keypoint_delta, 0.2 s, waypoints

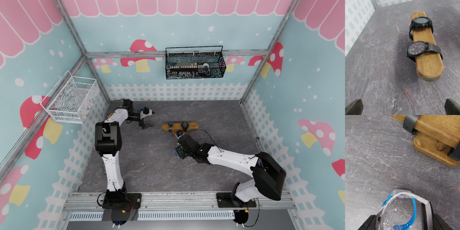R 54 789 379, -31 77 55, 84 -4 54, 64. L -134 767 572, 90 40 15, 7 21 -98, 92. Camera 888, 0 78 62, 100 0 0

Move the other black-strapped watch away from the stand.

R463481473538500539531500494 L500500500500501496500499504
